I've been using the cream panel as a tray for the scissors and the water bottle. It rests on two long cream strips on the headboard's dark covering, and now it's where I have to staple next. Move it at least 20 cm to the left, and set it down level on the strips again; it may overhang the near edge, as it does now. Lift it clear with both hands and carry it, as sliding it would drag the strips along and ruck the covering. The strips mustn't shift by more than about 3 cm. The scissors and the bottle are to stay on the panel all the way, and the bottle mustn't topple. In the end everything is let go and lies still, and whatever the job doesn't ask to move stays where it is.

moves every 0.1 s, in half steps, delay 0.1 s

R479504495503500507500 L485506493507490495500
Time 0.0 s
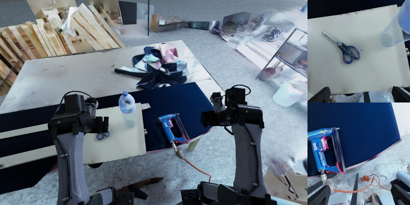C551 R571643340496587548600500508092 L436644332498588548600501503092

R455508488504502511500 L471510483512482490500
R421516477507504522490 L452514469524466483492
R395512467516506532490 L440506464540456478492
R384508460520508539488 L441504462551452474491
R381506464523510546493 L443502469555452475495
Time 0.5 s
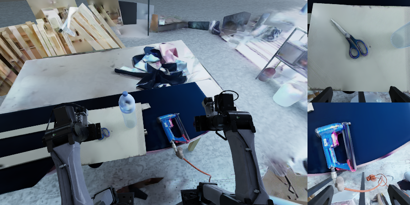C551 R557650334487587548599510510080 L425652323493585553596491527082

R380510470520510551490 L446502476557452475493
R379514474518512557494 L449502479558454478495
R379514474517510561491 L449504479560454478492
R381512472517510565493 L449502479562456481495
R383510474516510569490 L451500479565458483493
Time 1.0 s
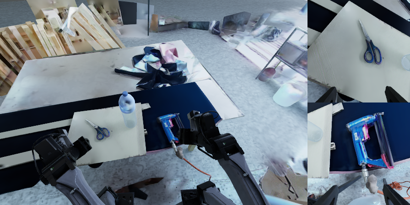C551 R534659324464577553593535511065 L413661312481570569575465556070

R384510477515510571493 L451500479565460485495
R388510478515508573490 L454500478568464488492
R394506481514510575493 L454498478570468489495
R399500484512510576490 L456500476574474490493
R401496487511510580493 L458500477575480492495
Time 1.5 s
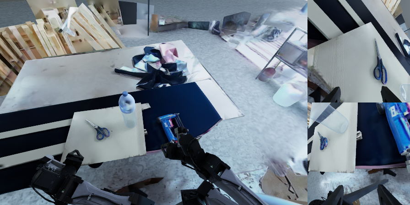C551 R513672314439560553575564514049 L403672303463548580546435560059

R406496490509510582491 L458506475576488490492
R410494489506510583494 L459510473574494490495
R414494491502510584500 L461514473569496484500
R414494491500510586500 L463528473560500476500
R423504496493512578500 L471524483550502476500
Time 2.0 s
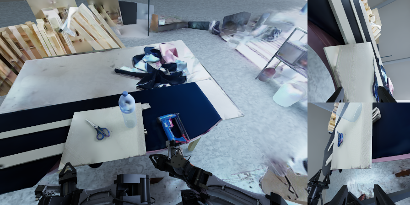C551 R497688308423539551550586510041 L394687294455522587516407532051

R433496498489514577500 L476516489539502480500
R448474505490516576500 L484502497529502488500
R459462509490516576500 L486490499524502495500
R473448512494514566500 L492486500516502500500
R481432512499512559500 L494484501512502501500
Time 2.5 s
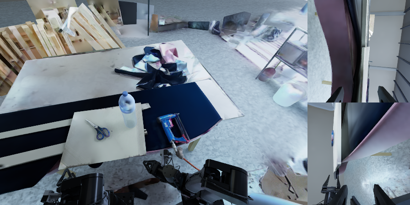C551 R490705306421532552535594494041 L391697293457515589491401512051

R485418511505508550500 L498478500508504508500
R491434504504504536500 L500482500505504507500
R496454501503502523500 L504486501503504505500
R500470500502502517500 L504486501503504507500
R500476498501502513500 L504486501503504507500
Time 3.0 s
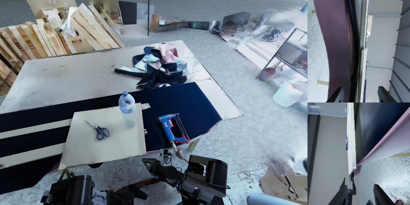C551 R488697308418517555517598495041 L390696293456513589491401510051

R500482498502502511500 L504486501503504507500
R500486498501500506500 L504492501
R500492498 L504496501
hold
hold
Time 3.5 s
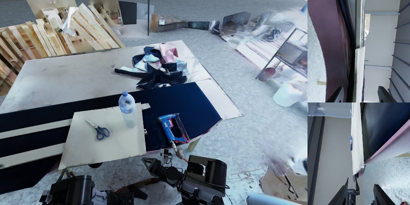C551 R488695308418513556513599496041 L391694293457510590495401509051

hold
hold
hold
hold
R498500508502500502493 L494506507500500500494
R497502516502500502493 L491510514500500500494
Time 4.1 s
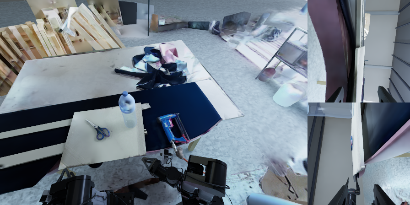C551 R488695308418513556513599496038 L391694293458510590495401509049

R494502527502500502492 L486510528498500500493
R490500539 L477502538
R482492545503498505500 L470496543496496507493
R473486547503494505500 L460496542499492506495
R475488542503492505493 L455492537498490508487
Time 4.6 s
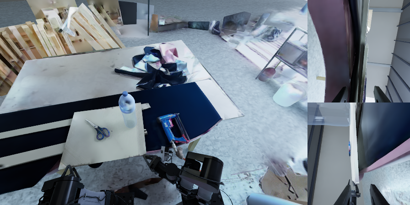C551 R489696315420513559512599495030 L391698300462512592489401509037

R476500536504490501493 L450486532497488512490
R481512522501490496490 L454484523499488514485
R482514515501490496493 L460488516500490510490
R484506507503492497489 L467490509500490508486
R485506505503492497493 L470490506498492508491
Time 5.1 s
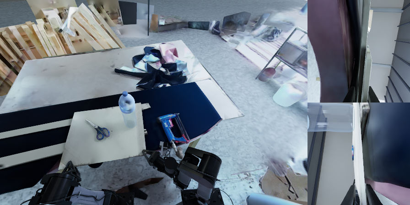C551 R487695320419512558511599494014 L388697305461511591492401509014

R487504505503494497500 L474494505499492506500
R489504506503494497500 L475498503497492503500
R488504508503496497500 L475498503497492503500
R488504508503496497500 L475498503497492503500
R490504506 L477496501499492504500
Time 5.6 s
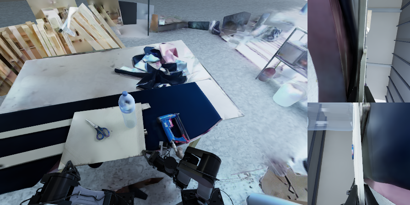C551 R486695320419511557510599495011 L386697306460511591493401509010

R495504503 L484496499500494502500
R500500502502498498500 L488492497
R500498500 L490488498
R500488500502500500489 L493480496503496503490
R500480500503500503489 L493472496505496503490
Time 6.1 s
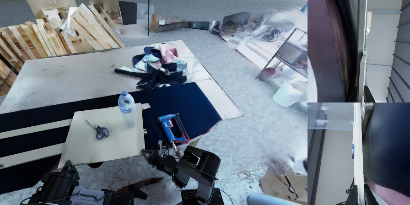C551 R485694321418510556510599497007 L385696306459511591495401510008

R500478498504500501493 L495464497508496502492
R503478497507500497494 L497460495511496496493
R505468497509500498494 L497452495513496495493
R505460497513500499494 L497448495515496495493
R505460497515500499494 L497450497513498495494
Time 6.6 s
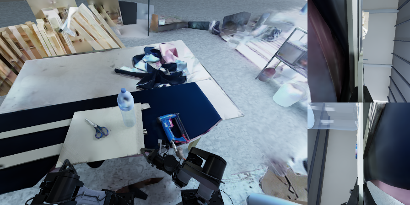C551 R485690321418508556506600494007 L385691306459508591498400508006

R505462497517500498494 L498454498513498495494
R502466498519500498494 L497462497511498494494
R502470498521500496494 L497470497511498494494
R502472498521500496494 L497472497509498496494
R502472498521500496494 L497472497509498496494
